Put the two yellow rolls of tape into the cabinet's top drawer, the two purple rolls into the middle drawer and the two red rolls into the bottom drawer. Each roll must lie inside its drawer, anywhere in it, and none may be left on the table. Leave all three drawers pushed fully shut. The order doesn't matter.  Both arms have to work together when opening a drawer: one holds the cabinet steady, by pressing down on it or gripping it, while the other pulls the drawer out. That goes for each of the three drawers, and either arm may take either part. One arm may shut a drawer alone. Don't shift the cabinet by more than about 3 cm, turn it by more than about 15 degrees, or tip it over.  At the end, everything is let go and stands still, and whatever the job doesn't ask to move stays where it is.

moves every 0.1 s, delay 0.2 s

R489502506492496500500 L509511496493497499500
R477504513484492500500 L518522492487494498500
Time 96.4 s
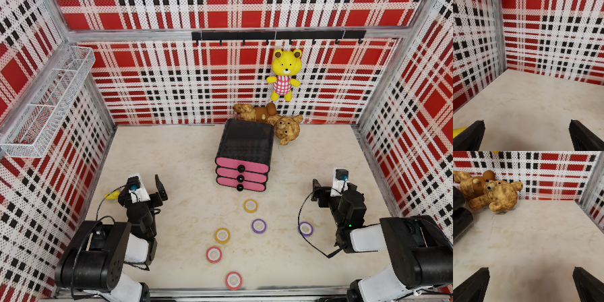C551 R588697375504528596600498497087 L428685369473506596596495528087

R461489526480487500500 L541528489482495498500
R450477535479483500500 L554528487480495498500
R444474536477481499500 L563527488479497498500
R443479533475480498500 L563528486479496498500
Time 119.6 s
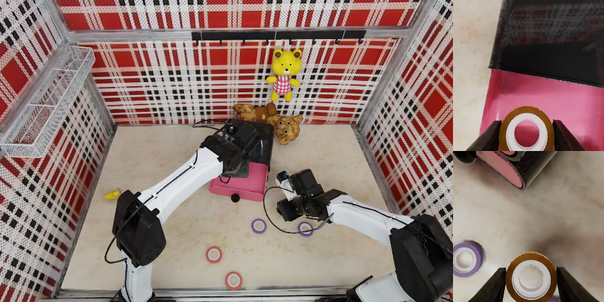C551 R550708356478588543589500546051 L502674372501587549600500498051

L501526511
L500520508500501500490
L499513505
L499509504
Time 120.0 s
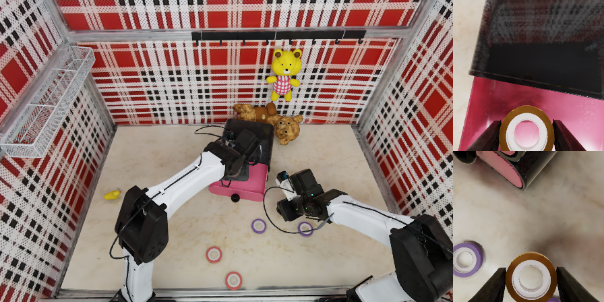C551 R550708356478588543589500546051 L503682374501587549600500498051

L499508503500502501514
L499508502500502501513
L499508501499502501510
L499507501
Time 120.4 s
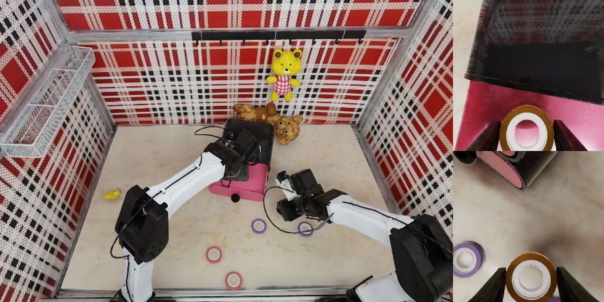C551 R550708356478588543589500546051 L503683375501587549600499498058

L499505500
L499503500
R504484504504512501490 L497483493502500501500
R508467508509523503490 L494463488505499501500
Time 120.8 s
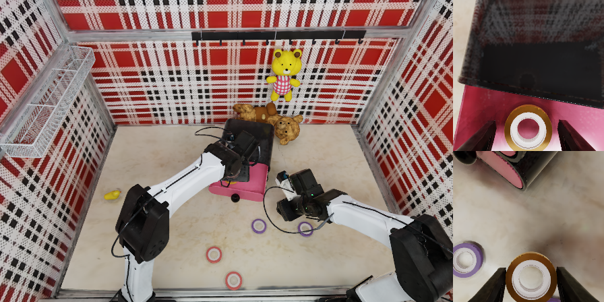C551 R550708356478588543589500546051 L502685375501587548600500497063

R510440512517534504490 L489442473518501499500
R509422515523541505490 L484421460531504496500
R508412516526543503490 L481426449540507493500
R511413515527544501490 L483439453543508490500
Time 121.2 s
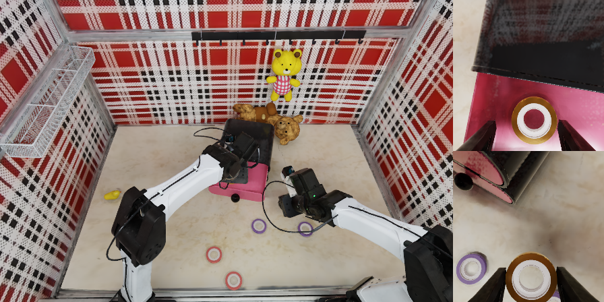C551 R551701357483584552594498533051 L501684373500587549600502497063

R511422511524542498490 L483480463537506490500
R510429507521539496490 L486509470531505491500
R500457505509530495490 L488525478521504494500
R491481502499522495490 L491526484514503496500
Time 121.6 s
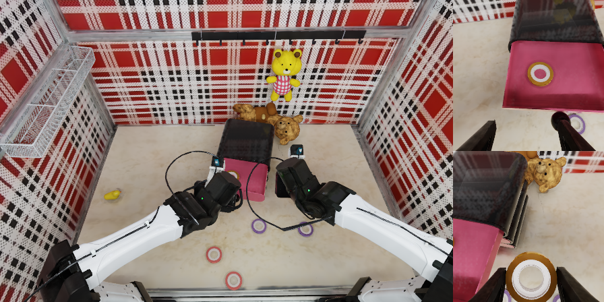C551 R547669362504562578600501495051 L492673351512564576599500484063

R474513499483512498490 L500502496511501494500
R460534495471504500490 L505487502510500493500
R448545496465500503490 L507477505509499493500
R441550495462497504490 L505480504507499494500
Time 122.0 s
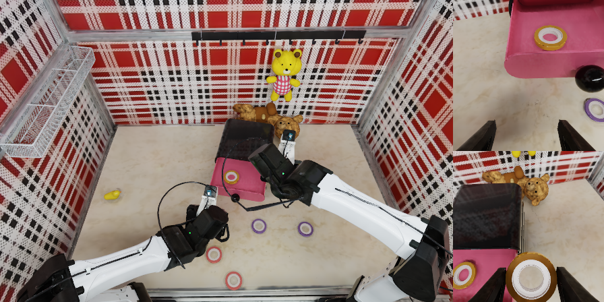C551 R540659365517560578597502478051 L487688344514559580598505479063

R452551499470497504490 L503483502505499496500
R465551502477497503490 L502485501505499496500
R487544500486499500490 L502487501504499497500
R496532504492500499490 L501491501503500497500
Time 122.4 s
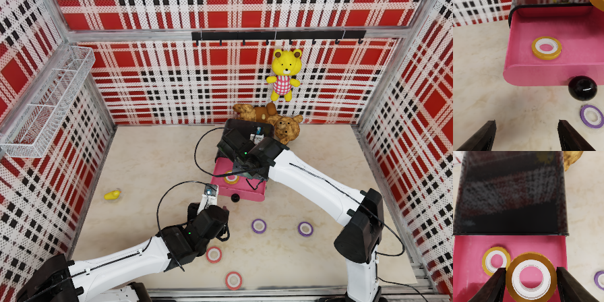C551 R519669370510581558598503479051 L488686345516555582598502480063

R503525505496501498490 L500495501
R507526505497502497490 L500498500
R507525502496501495490
R505519500497501496490
